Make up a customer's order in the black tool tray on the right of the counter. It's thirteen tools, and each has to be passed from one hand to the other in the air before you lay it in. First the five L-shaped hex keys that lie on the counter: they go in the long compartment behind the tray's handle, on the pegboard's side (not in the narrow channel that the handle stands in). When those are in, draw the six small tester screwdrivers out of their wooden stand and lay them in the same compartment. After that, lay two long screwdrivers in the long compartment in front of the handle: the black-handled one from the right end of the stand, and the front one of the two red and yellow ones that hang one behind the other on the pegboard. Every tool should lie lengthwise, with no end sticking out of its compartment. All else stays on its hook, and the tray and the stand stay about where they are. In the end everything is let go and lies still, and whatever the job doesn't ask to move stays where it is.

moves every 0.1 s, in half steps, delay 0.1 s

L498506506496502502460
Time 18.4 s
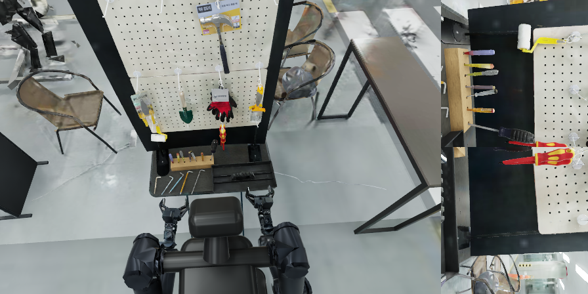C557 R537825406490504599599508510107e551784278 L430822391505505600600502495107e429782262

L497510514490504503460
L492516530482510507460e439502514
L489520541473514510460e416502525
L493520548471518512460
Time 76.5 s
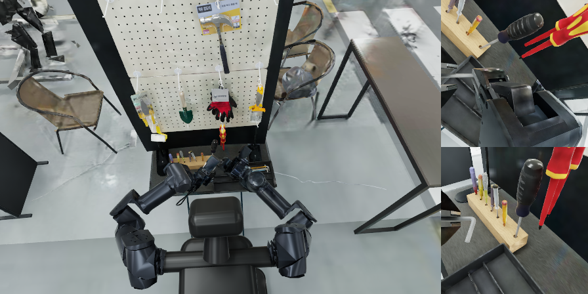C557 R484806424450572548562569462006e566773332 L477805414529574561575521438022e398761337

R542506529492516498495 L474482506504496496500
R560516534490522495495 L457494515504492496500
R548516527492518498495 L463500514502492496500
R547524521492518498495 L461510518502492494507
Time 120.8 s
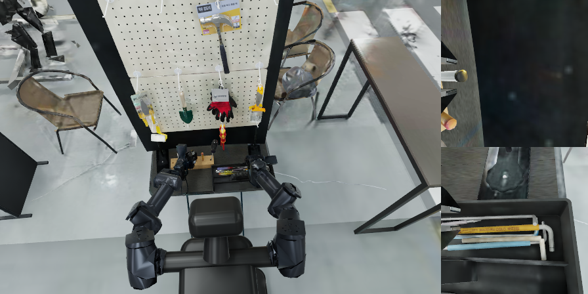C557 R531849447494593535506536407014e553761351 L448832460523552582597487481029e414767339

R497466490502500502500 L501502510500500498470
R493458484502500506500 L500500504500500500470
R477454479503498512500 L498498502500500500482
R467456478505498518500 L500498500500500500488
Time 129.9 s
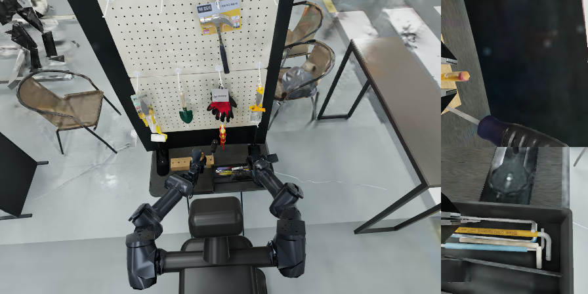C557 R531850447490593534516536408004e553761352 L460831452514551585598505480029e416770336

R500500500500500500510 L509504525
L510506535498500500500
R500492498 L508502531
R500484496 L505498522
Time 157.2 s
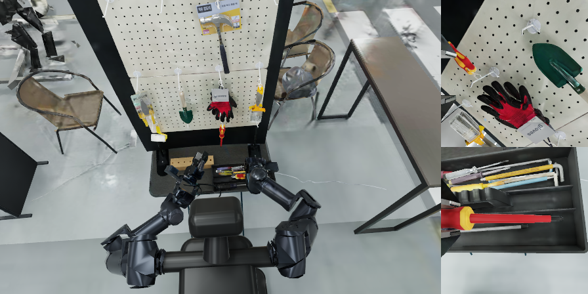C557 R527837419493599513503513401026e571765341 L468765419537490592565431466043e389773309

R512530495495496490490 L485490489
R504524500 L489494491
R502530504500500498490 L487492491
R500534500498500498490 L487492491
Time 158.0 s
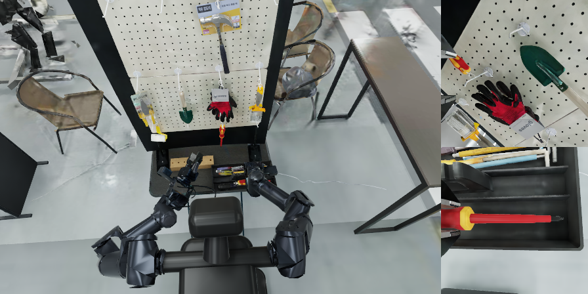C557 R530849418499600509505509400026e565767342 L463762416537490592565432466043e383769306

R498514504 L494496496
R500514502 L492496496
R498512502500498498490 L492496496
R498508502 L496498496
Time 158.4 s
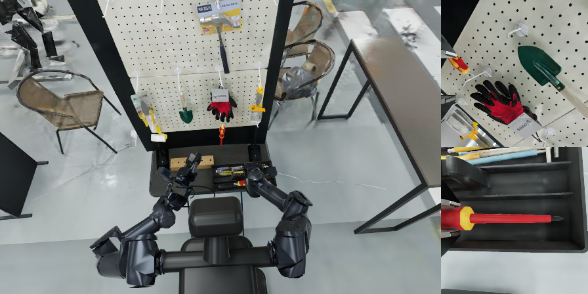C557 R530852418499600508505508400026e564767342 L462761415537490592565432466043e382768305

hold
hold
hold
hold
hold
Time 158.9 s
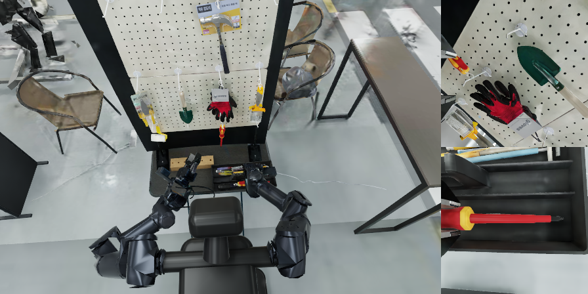C557 R530852419500600509506509401026e563767343 L462761415537490592565431466043e381768305

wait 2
R500500500500500500514
R500500500500500500507
R500500500500500500505
hold
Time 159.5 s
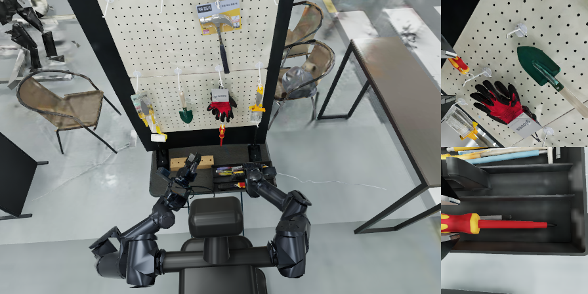C557 R529852419500600509506509401033e563767343 L462761415537490592565431467043e381768305

hold
hold
hold
hold
R500488496
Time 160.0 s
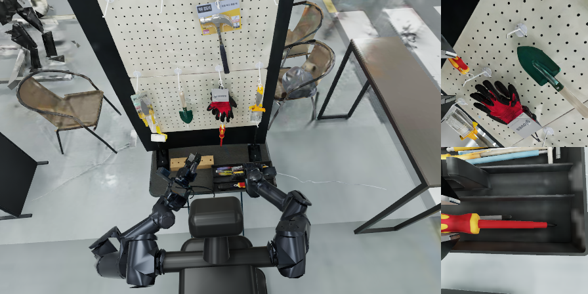C557 R529852419500600509506509401033e564767343 L462761415537490592565431467043e381768305

R500476494
R505450486
R511430481
R519414479
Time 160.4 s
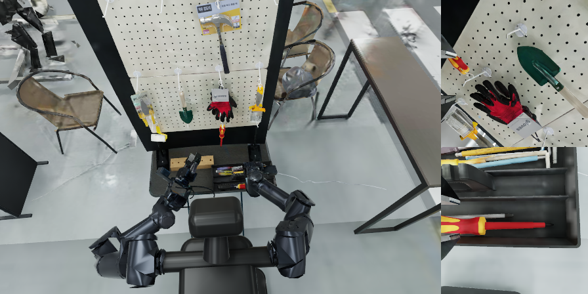C557 R530843417500600508506508401033e569765341 L462761415537490592565431467043e381768305

R526408476
R532408474
R534408472
R521444483e542468499
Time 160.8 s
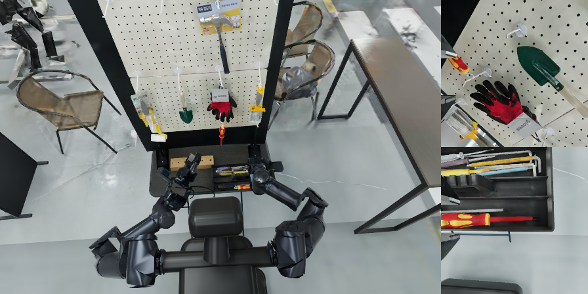C557 R534826412500600508506508401033e579762339 L462761415537490592565431467043e381768305

R508482496e518480505
hold
hold
hold
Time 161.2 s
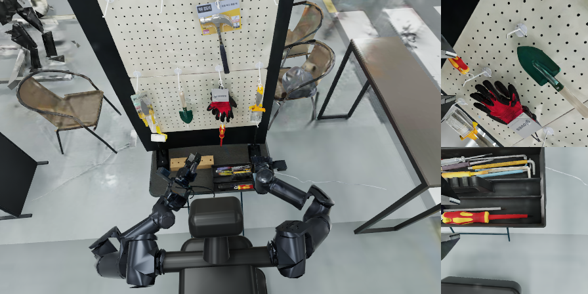C557 R536822411500600509506509401033e583758339 L462761415537490592565431467043e381768305

hold
hold
hold
hold
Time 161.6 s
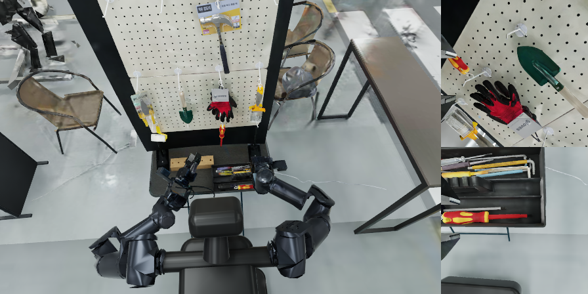C557 R536822411500600509506509401033e583758339 L462761415537490592565431467043e381768305

hold
hold
hold
hold
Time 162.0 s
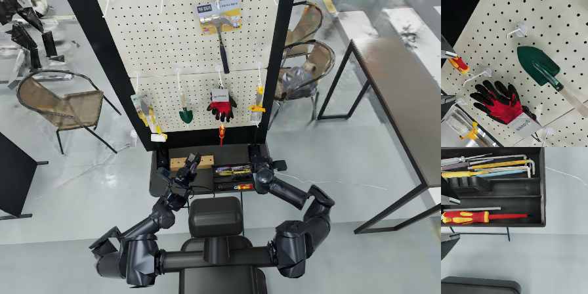C557 R536822411500600509506509401033e584758339 L462761415537490592565431467043e381768305

hold
hold
hold
hold
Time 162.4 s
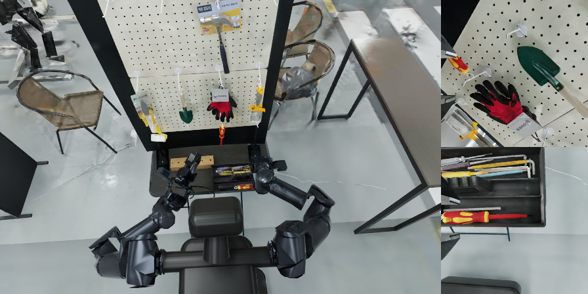C557 R536822411500600509506509401033e584758339 L462761415537490592565431467043e381768305

done
